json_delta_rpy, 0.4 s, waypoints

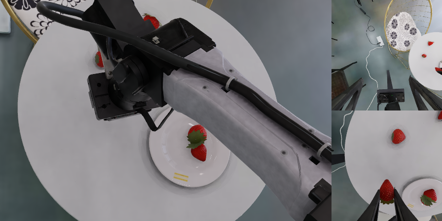R 221 -25 87, 10 10 -99, 56 -82 -3, 25. L 269 345 320, 49 -2 -87, -3 -100 0, 92. Camera -14 -7 700, 38 -15 -91, 27 -93 26

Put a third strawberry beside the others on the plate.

{"right": {"position": {"x": 14.2, "y": -95.1, "z": 11.9}, "rotation": {"roll": -6.5, "pitch": -5.2, "yaw": 39.3}}, "left": {"position": {"x": 0.1, "y": 0.0, "z": 0.2}, "rotation": {"roll": 0.0, "pitch": -0.1, "yaw": 0.0}}}
